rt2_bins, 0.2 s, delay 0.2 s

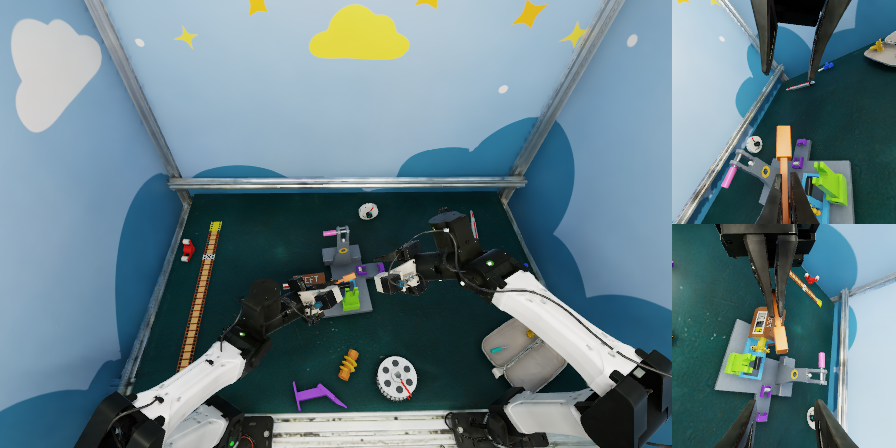R 279 -43 257, 29 76 -58, 71 23 66, 44. L 266 66 218, 56 -81 -17, -72 -37 -59, 5. Camera -112 78 906, 63 -3 -78, -2 -100 2

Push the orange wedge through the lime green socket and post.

0 128 128 128 128 128 128 131 133 123 127 130 125 122 255
